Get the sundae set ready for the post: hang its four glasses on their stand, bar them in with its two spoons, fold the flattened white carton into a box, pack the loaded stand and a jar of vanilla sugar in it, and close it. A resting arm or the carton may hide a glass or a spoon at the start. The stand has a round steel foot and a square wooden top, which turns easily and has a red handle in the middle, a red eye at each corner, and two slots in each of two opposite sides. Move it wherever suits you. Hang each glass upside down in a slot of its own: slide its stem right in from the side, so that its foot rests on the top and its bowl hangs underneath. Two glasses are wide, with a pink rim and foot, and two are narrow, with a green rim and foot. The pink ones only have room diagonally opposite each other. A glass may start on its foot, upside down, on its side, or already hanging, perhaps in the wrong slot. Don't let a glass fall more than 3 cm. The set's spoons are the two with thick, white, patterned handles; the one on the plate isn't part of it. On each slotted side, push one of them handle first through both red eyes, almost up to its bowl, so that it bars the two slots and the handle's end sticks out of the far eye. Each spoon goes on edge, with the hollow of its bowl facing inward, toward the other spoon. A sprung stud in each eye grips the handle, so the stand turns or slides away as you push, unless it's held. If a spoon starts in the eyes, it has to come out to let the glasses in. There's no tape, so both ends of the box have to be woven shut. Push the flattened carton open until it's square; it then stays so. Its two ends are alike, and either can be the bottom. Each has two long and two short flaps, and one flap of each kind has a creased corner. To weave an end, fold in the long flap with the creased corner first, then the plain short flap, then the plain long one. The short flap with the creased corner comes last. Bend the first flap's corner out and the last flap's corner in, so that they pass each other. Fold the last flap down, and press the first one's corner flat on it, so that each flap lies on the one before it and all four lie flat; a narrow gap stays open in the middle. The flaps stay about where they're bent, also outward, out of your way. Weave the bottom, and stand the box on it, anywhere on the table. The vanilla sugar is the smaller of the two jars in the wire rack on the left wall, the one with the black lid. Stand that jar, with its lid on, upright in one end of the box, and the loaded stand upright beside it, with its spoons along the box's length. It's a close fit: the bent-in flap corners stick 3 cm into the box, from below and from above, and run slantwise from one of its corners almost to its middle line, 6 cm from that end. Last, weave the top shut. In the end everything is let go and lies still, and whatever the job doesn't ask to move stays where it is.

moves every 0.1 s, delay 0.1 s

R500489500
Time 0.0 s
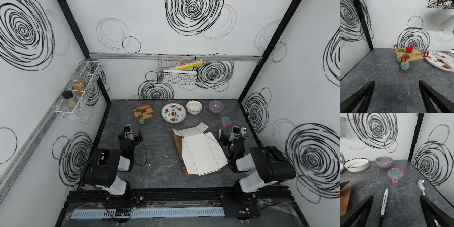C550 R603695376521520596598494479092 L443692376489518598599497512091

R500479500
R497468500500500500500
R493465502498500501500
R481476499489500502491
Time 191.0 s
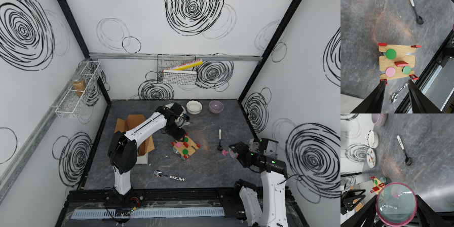C550 R586677337461567564554573457071 L520681354549587496564461434049

R446459525518489535500 L517460489475484458500
R447458525518490535500 L518457492476485457505
R449454526518490535500 L517454493477485456505
R452450526519491534500 L517451495477485455500
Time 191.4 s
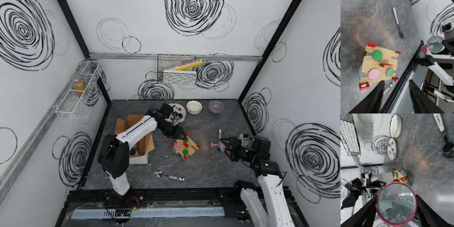C550 R569671343436542565531591473071 L523676351577563490555426460053

R455446526520492534500 L516447496478485455500
R463449523518493529500 L514445499480485456500
R472452520516496525500 L512442501482486456500
R485458514514499517500 L509443503486488461500
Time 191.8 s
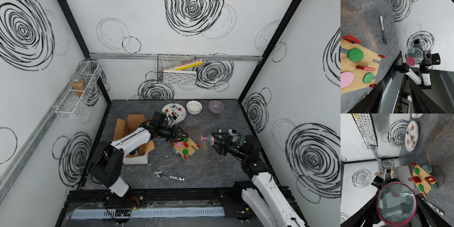C550 R557664349423516561507598483071 L527670350595531496530405489053

R492465507512500511500 L507446501489489465500
R498473504509501507500 L503452498494493473500
R498481502506500504500 L501459497499497481500
R498487501504500503500 L499468499503499488500
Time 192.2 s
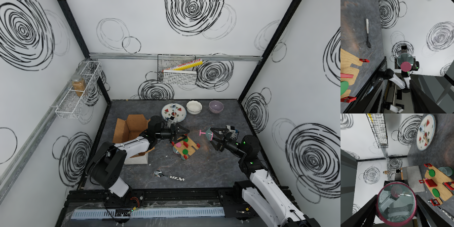C550 R555657351422505562499600491071 L529662352600507504507400502053

R498490501504500502500 L498480498503499492500
R498491501503500501500 L498487497503499495500
R499495501 L497491497502500496500
R500497501 L498494496502500498500
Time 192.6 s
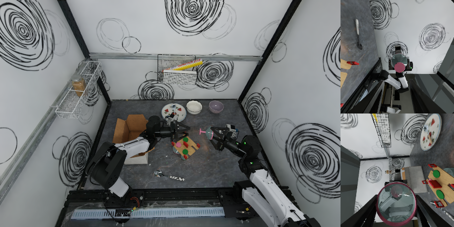C550 R555655351422502562498600493071 L529658352600502505502400501053

R500498501 L498495497
R500498500 L498496498
R500498500 L499497498
R500497500
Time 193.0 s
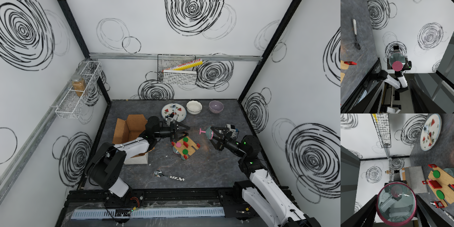C550 R555655351422502562498600493071 L529656351600500505500400500053

R500497500
R500498500
R500498500
hold
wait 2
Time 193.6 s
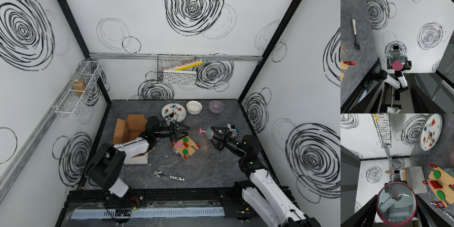C550 R555655351422502562497600494071 L529656351600500505500400500053

hold
hold
hold
hold
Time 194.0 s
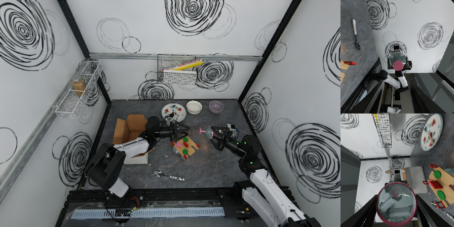C550 R555655351422502562497600494071 L529656351600500505501400500053

hold
hold
L509498499
L517497497
L528495497
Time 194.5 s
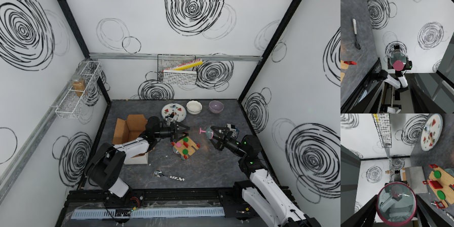C550 R555655351422502562497600494071 L531657349600501504501400500053

L534494501
L533495508
L529499511500497500500
L522502512499497500500
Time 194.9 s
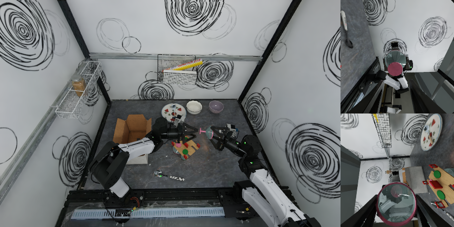C550 R555655351422502562498600494071 L540655347600500502500400499053

L519501511499497500500
L513500510
L509499509
L505500508
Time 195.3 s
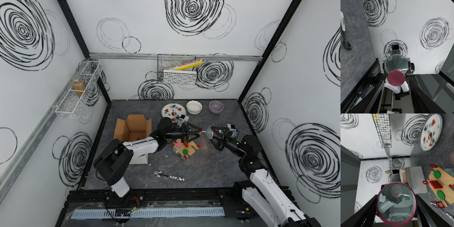C550 R555655351422502562498600494071 L544655348600501504501400499053

L505501508
L505501507
L505501507
L504501505
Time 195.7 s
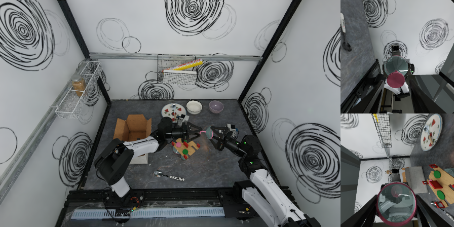C550 R555655351422502562498600494071 L545655349600501504501400499053

L502500503
hold
L500498500
hold
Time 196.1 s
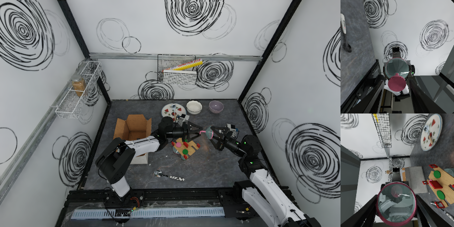C550 R555655351422502562498600494071 L545655350600501505501400500053

hold
hold
L500499500501500499493
L500499500501500499493
L500499500501500499486
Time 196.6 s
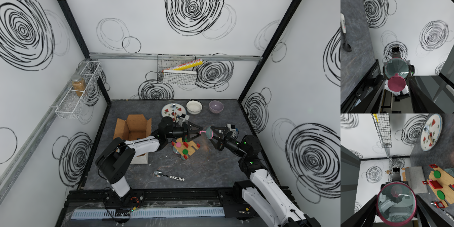C550 R555655351422502562498600494071 L545655350600501505501400500047

L500500500500500500486
L500500500500500500486
L500501500500500500486
L500500500500500500486
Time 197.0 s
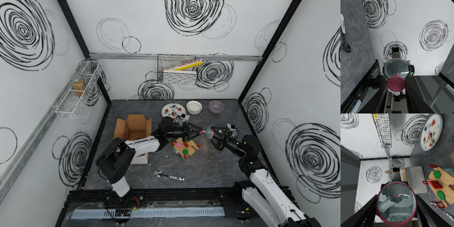C550 R555655351422502562498600494071 L545655350600500505500400500034

L500500500500500500486
L500500500500500500493
L500500500500500500493
L500500500500500500493
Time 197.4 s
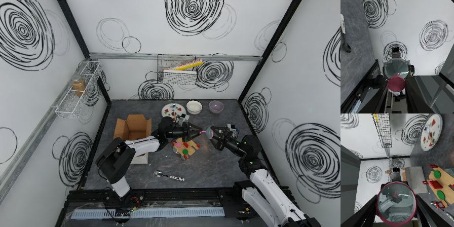C550 R555655351422502562498600494071 L545655350600500505500400500033

hold
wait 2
R500500500500500500521
R500500500500500500521
R500500500500500500514
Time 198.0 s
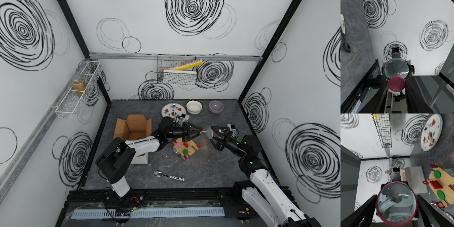C550 R555655351422502562498600494090 L545655350600500505500400500033

hold
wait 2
R508500493
R516499486
R525501478
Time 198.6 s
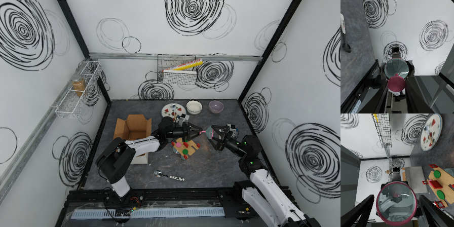C550 R556654351422502563498600494090 L545655350600500505500400500033

R527504471
R521516477494496496500
R514526485490493494500
R509535498487491487495 L491500501
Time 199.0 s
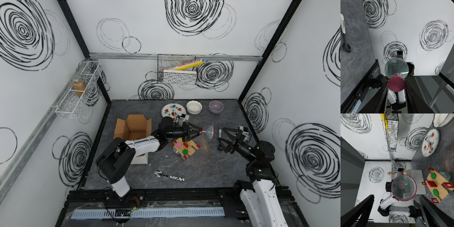C550 R568653345426502567501600498090 L545655350600500505500400500033

R508533506488490482495 L483500502501500501490
R511539517488491473490 L484502499505500507490
R515549522488491467490 L486503496509501514490
R518556522488491463490 L492503490514502520490
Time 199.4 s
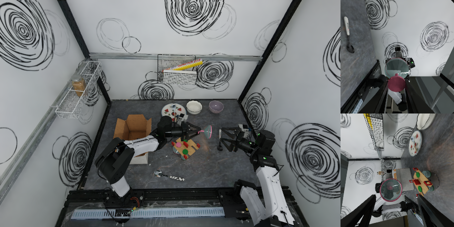C550 R572660352424526560523597487078 L543657351600506506506400498033

R521558521488492460490 L496503489517503524490
R519553515489492462490 L499508487518502527490
R517544511491493465490 L500517484517502530490
R517538510491494469490 L504526479516502531490
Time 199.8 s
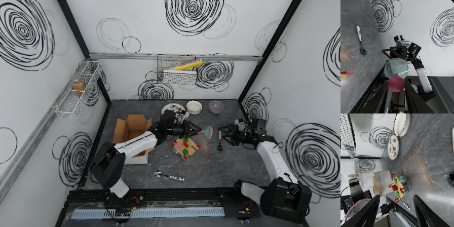C550 R578675362435557551556581480064 L544655349597525507526405481033

R517536511491495472490 L507531477516502531490
R520539515489496469490 L511533476513501527490
R523543519488496466490 L514534477511501522490
R526547523487495461490 L515538481508501519490
